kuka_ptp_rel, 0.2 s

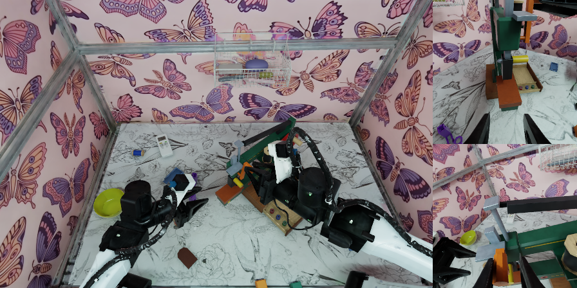R joints 54 62 55 -5 13 20, 252 -15 345, 74 65 -20, 59 -76 -29, 27. L joints -16 43 30 -7 42 14, 228 123 247, 50 -83 -25, -86 -51 0, 38. Camera -108 70 880, 64 1 -77, 0 -100 -2

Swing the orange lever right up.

R: PTP_REL {A1 0.69, A2 0.03, A3 0.06, A4 0.22, A5 0.31, A6 -1.80}
R: GRIP(38.0)
L: PTP_REL {A1 -8.96, A2 0.22, A3 -3.11, A4 7.29, A5 -11.03, A6 -4.33}
L: GRIP(37.3)
